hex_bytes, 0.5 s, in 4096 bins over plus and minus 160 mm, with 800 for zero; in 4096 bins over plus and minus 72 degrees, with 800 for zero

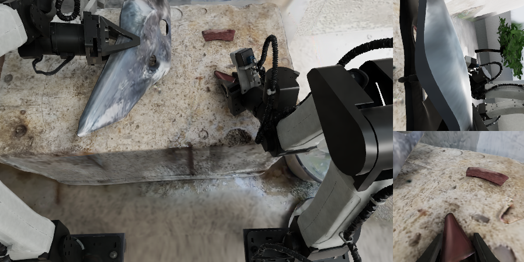R 87 604 353, -49 44 76, 85 5 52, 37. L -120 456 349, 95 28 16, 31 -92 -22, 18. Camera 617, 1 94 34, 100 -1 0

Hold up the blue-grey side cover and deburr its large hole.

7FF7FE8048027FA800FFF7FC8027FE8027FA807FFF
